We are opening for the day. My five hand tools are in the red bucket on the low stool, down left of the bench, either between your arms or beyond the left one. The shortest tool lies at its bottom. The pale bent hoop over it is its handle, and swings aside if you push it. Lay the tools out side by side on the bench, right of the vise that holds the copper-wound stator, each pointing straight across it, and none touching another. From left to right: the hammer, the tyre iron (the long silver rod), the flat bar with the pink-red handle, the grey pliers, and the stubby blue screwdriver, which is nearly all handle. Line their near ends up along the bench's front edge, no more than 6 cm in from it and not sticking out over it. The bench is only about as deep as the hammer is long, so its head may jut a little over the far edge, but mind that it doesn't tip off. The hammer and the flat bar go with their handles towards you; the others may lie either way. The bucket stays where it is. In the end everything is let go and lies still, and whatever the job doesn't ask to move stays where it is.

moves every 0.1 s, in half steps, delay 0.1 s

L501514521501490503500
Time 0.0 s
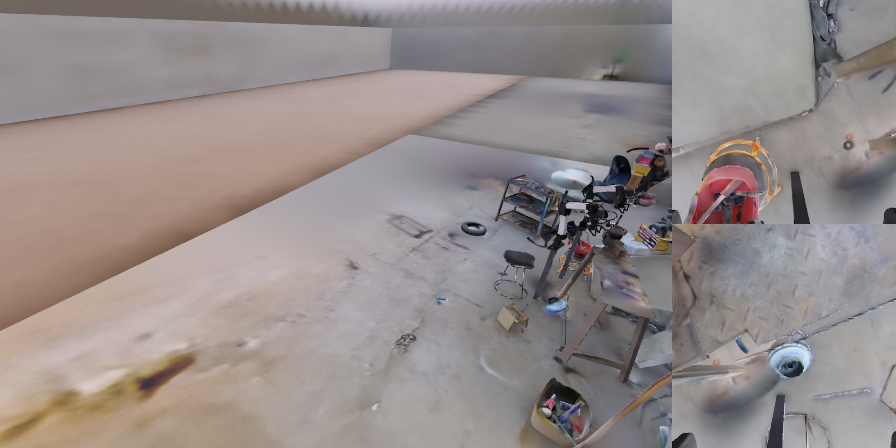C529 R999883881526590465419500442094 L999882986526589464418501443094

L504528542500482504500
L506546571499468506500
L507544592496456503500
L508550605493446501500
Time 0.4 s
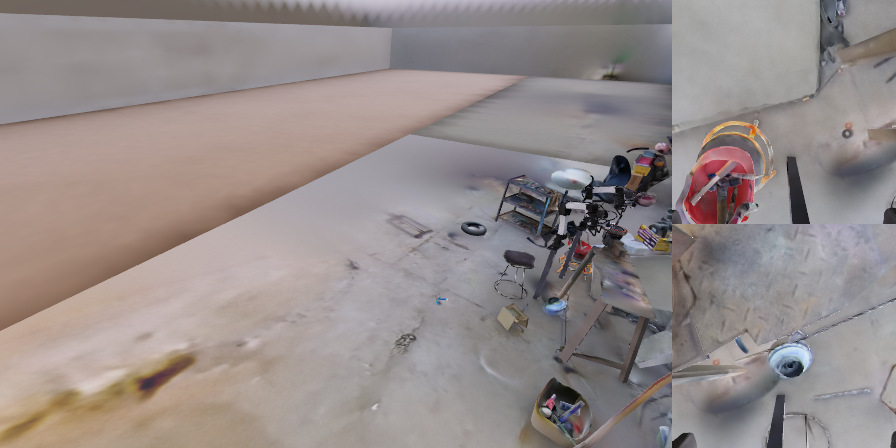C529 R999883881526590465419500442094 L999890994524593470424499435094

L507560612494440499500
L509572617494434499500
L508576614495434497500
L508578614496432494500
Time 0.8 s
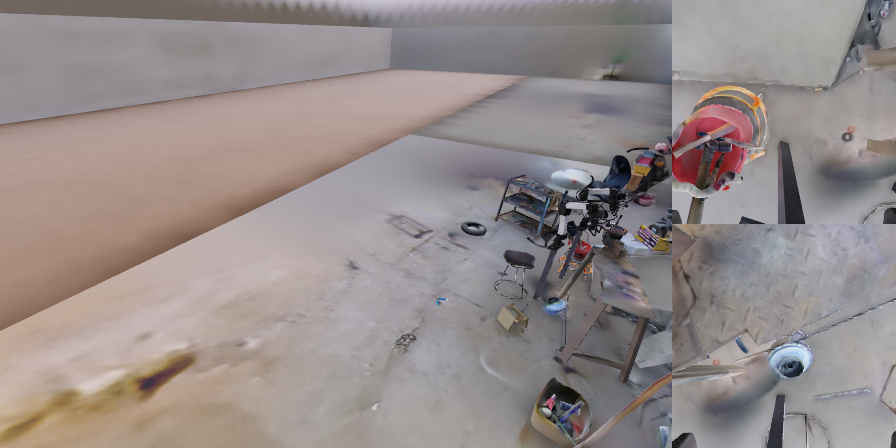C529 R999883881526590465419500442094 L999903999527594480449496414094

L508580614497432492500
L506580613500430491500
L507580616501430489500
L503580619504430486500
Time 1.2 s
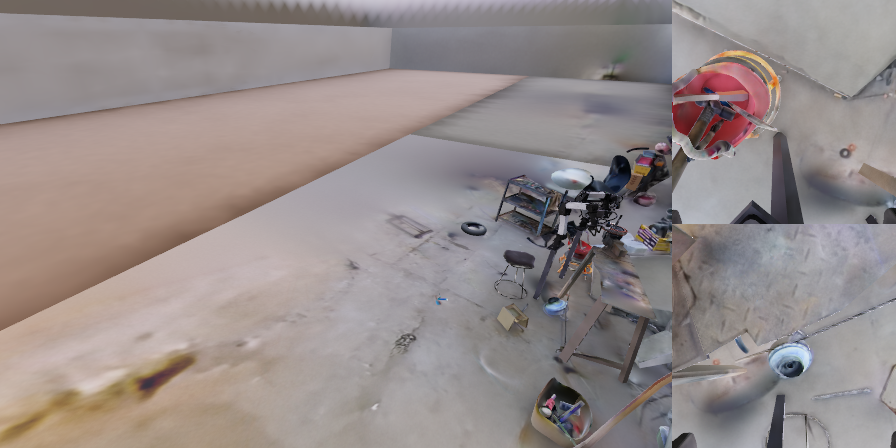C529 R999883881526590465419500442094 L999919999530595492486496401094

L500578622507430486500
L496576620510432485500
L495572622512434484500
L494562615515440483500
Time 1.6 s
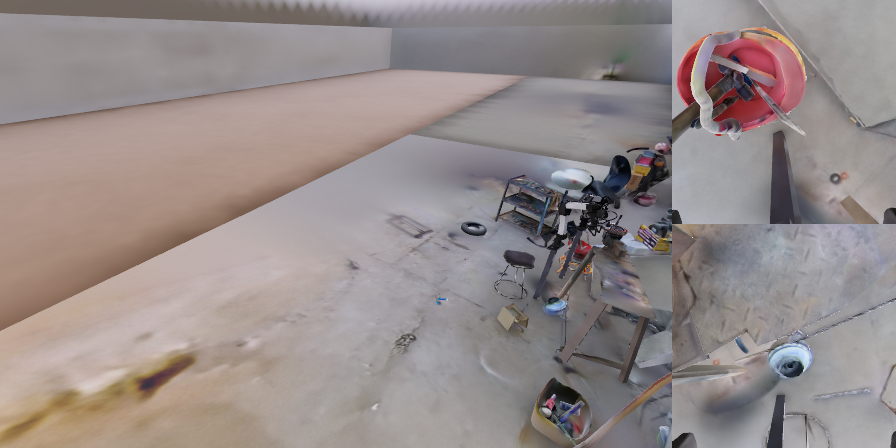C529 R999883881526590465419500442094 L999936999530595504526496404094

L493554607515446483500
L497542591514456484500
L497532581513462486500
L505514555512476488500
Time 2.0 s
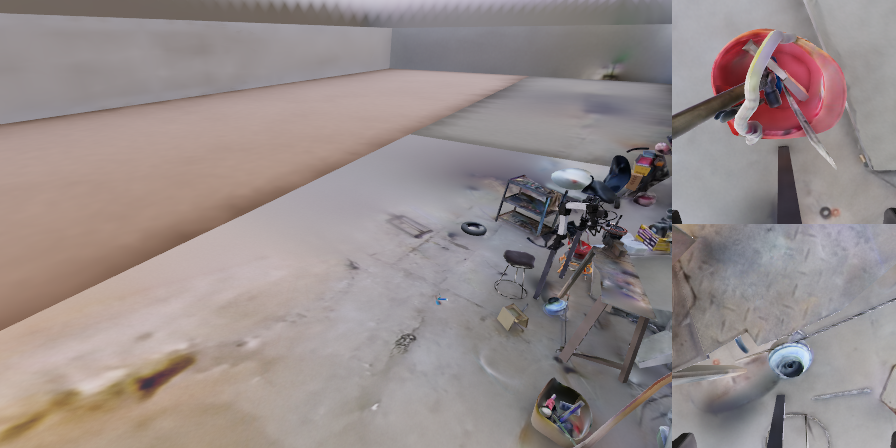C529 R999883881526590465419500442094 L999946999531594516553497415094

L509502537511486490500
L511492523511492492500
L508494517507494494500
L503496512504494495500
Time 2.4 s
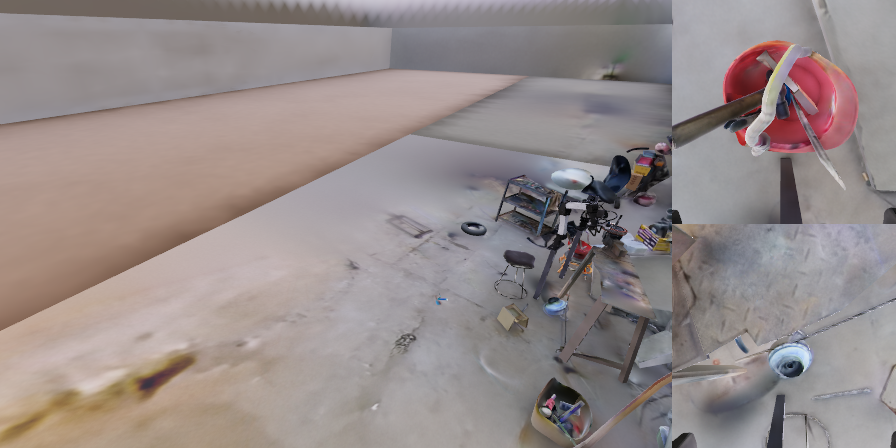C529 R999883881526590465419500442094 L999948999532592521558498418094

L502496510504494497500
L500498509
L499498506
L498498504
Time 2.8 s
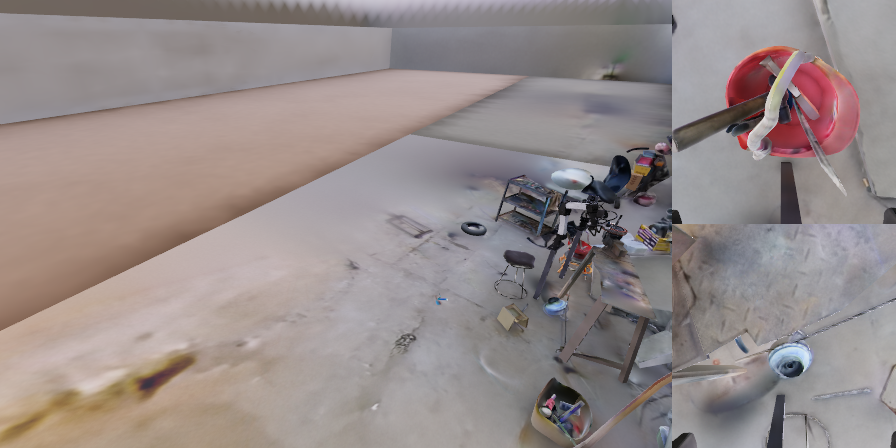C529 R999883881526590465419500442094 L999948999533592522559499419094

hold
hold
hold
hold
L503520493497500507460
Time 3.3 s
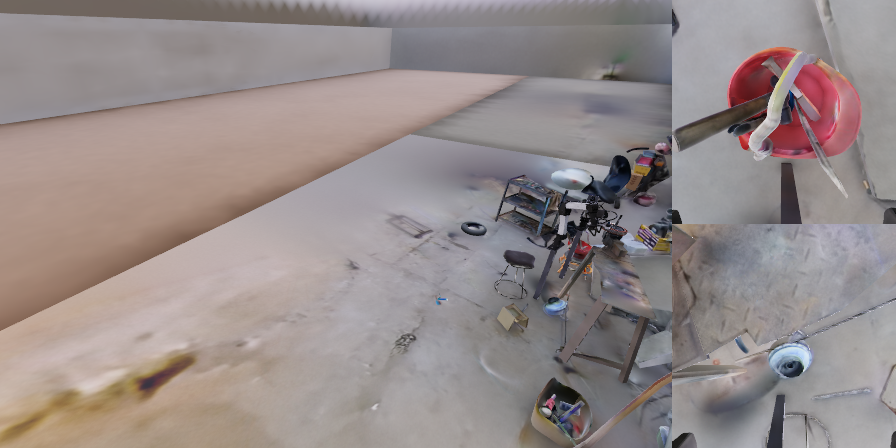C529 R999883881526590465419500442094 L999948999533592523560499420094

L509540486490500515460
L512568475485500526472
L515586467482498533491
L515596463485494537495
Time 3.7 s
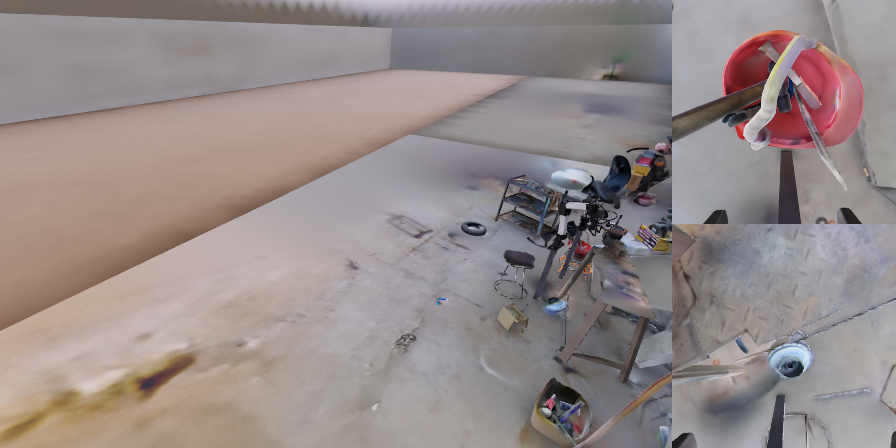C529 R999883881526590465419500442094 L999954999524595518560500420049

L517600464487492536500
L517604464492490536500
L519602465495488533500
L526600468500488529500
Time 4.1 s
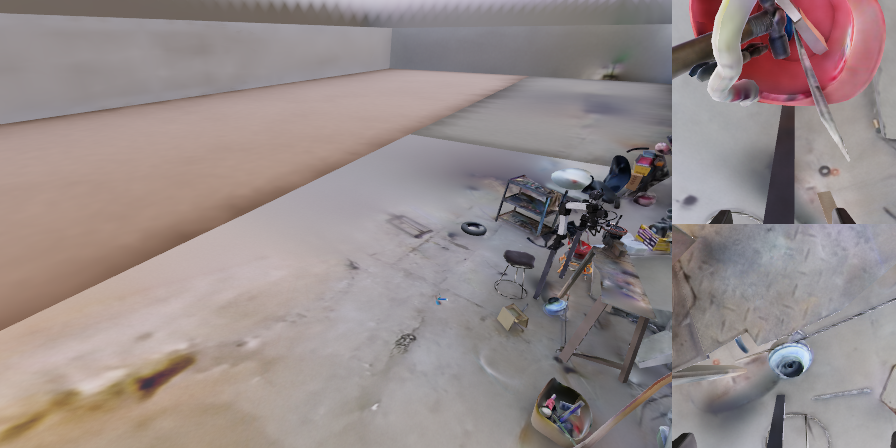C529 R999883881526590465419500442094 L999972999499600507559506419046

L531602468503488526500
L526608464506488525500
L517612459506490525500
L508610460507490523500
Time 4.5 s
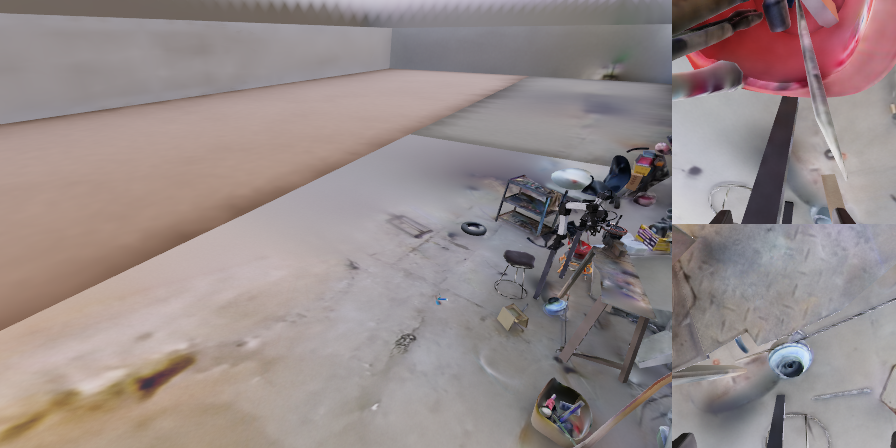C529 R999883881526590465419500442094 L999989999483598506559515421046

L500608462508490521500
L495600464507490519500
L488594465507492519500
L481582469507494519500
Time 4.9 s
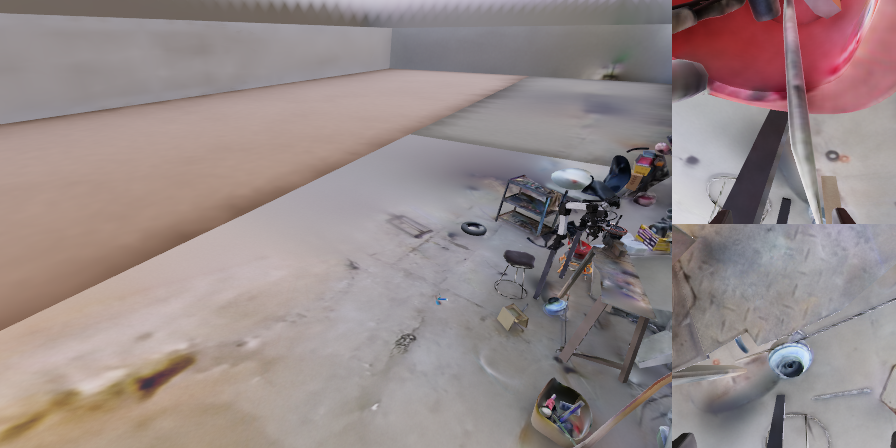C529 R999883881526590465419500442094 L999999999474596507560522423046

L478574472505496518500
L474546481503496517500
L470524488502498514500
L470508493500498513500
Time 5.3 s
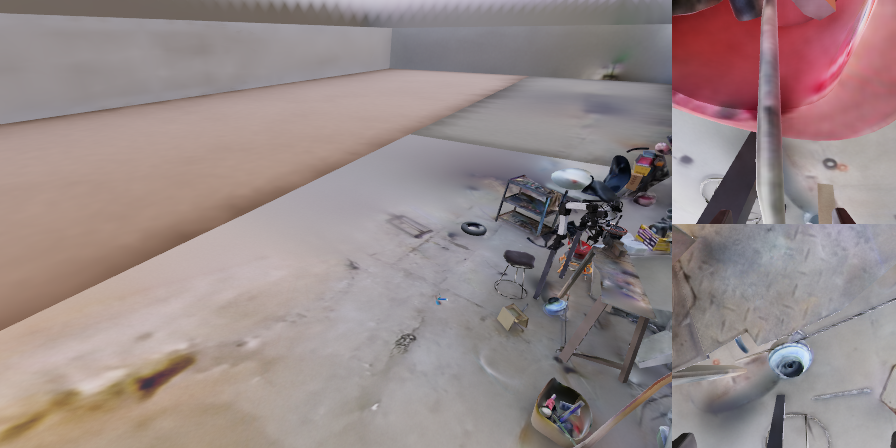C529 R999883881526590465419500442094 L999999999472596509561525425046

L468506494500500513500
L466506493499502515500
L466506493499502515500
L468504494499502515500
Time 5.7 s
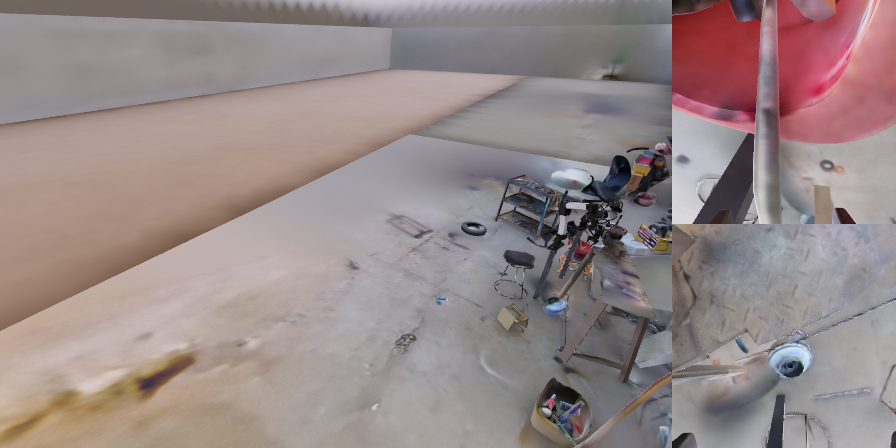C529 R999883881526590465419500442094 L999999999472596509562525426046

L471500495500502513500
L477496498499502511500
L482496500500500509500
L487498500499500506500
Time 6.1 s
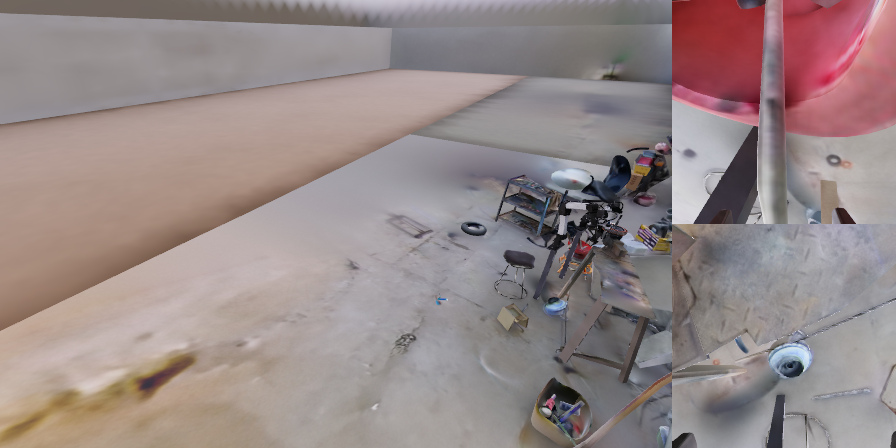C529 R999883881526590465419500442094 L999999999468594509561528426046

L491498500
hold
hold
hold
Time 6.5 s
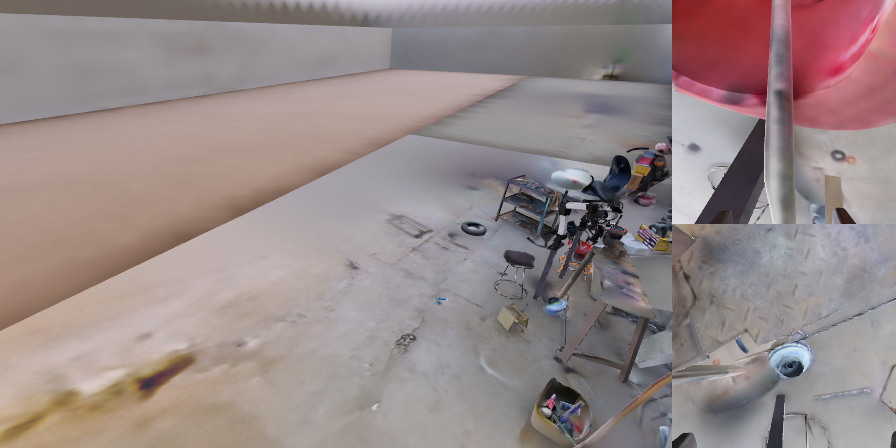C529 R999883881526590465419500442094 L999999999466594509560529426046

hold
L497514505
L495528511
L490542511
L494550513500502496500
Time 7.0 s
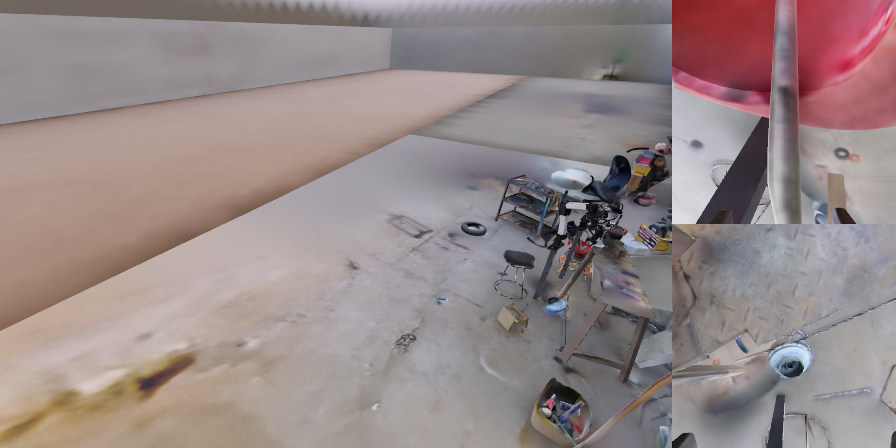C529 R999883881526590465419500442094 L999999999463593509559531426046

L507550514501504489500
L516550514500504487500
L523542513501504485500
L523536511502504486500
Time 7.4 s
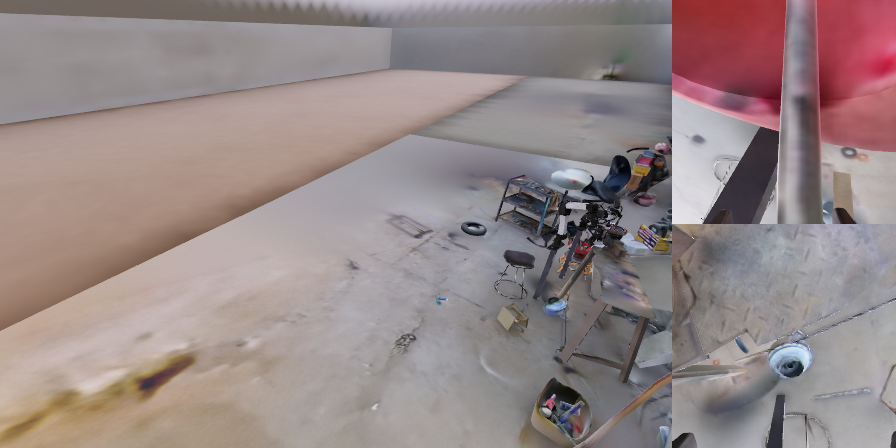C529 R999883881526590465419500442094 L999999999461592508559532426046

L526526510502506486500
L524516509502504487500
L524512509502504487460
L526510510502504487460
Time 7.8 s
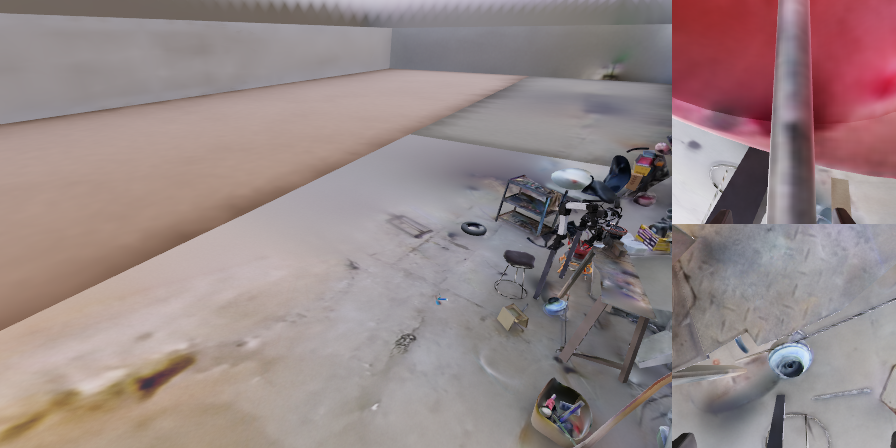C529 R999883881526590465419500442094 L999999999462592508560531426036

L524510509501504489475
L523508508502504490484
L523508508502504490483
L521508508502502490483
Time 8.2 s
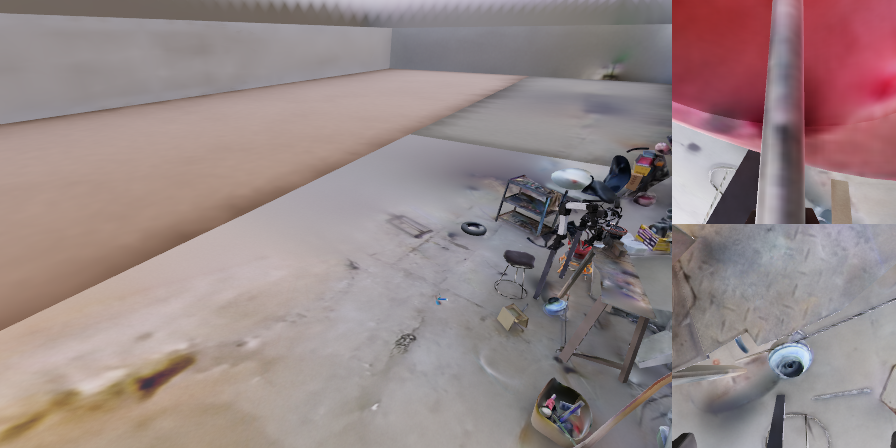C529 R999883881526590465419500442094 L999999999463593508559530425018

L514498507503504495490
L506488505505506498490
L502472501505506498490
L497456496505504498490
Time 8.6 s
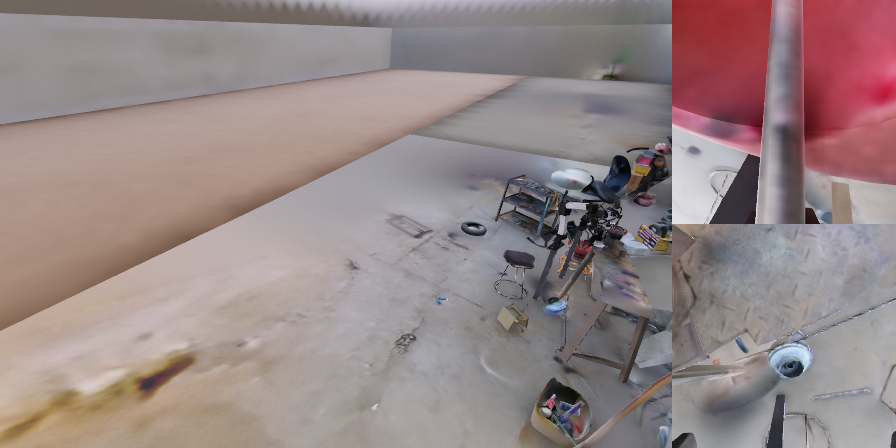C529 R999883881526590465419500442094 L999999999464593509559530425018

L494432490
L492414485
L491402482
L488398479504494502490
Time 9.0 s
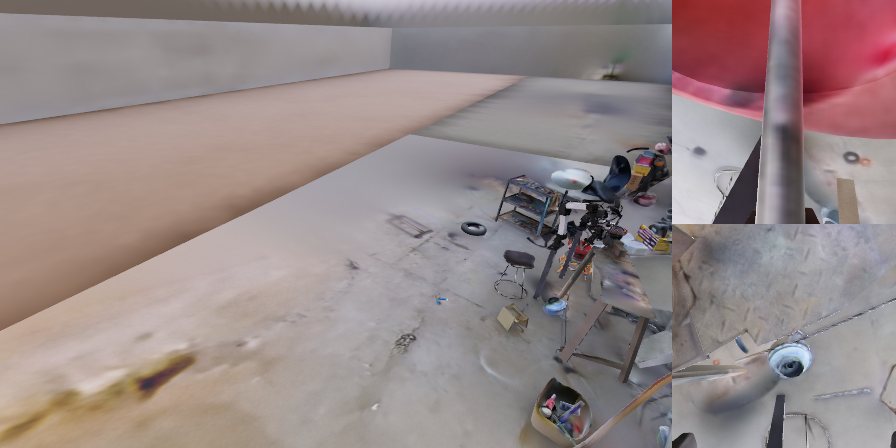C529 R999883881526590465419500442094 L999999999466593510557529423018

L491424482503494504490
L491450487502492505490
L490472489502494505490
L487476490501494507490
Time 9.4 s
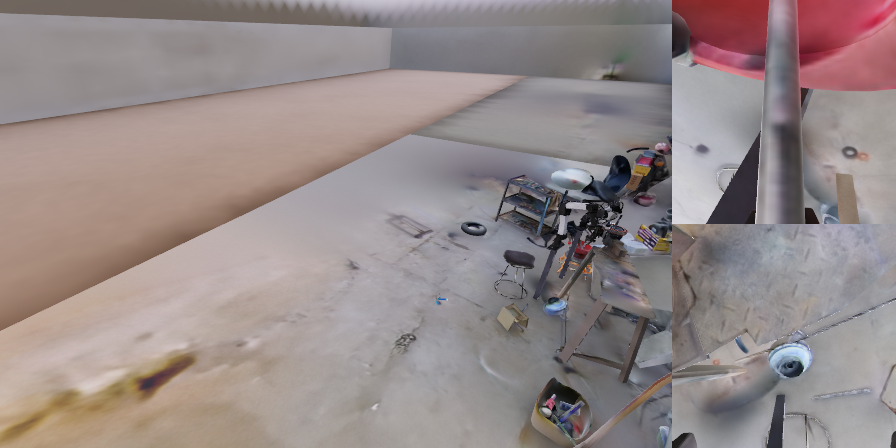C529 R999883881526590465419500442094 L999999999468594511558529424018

L489476490501494507490
L489476490501494507490
L488478492499496506490
L486484493499496506490
